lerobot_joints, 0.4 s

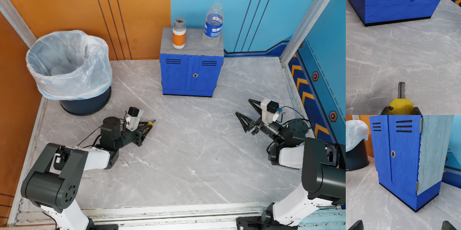R joints -16 104 28 76 -58 1, 392 -269 150, 75 67 0, 67 -75 -1, 75. L joints -17 108 37 42 30 -3, 388 99 45, 58 -70 -42, -65 -71 29, 23. Camera 2 18 860, 47 -3 -88, -5 -100 0
{"right_j1.pos": -16.0, "right_j2.pos": 104.2, "right_j3.pos": 28.4, "right_j4.pos": 76.1, "right_j5.pos": -57.7, "right_j6.pos": 0.9, "right_grip.pos": 81, "left_j1.pos": -16.8, "left_j2.pos": 108.0, "left_j3.pos": 37.1, "left_j4.pos": 42.2, "left_j5.pos": 30.2, "left_j6.pos": -2.7, "left_grip.pos": 25}

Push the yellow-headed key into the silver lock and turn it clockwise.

{"right_j1.pos": -16.0, "right_j2.pos": 104.2, "right_j3.pos": 28.4, "right_j4.pos": 76.1, "right_j5.pos": -57.7, "right_j6.pos": 0.9, "right_grip.pos": 82, "left_j1.pos": -24.2, "left_j2.pos": 110.1, "left_j3.pos": 41.2, "left_j4.pos": 55.4, "left_j5.pos": 21.6, "left_j6.pos": -31.2, "left_grip.pos": 0}
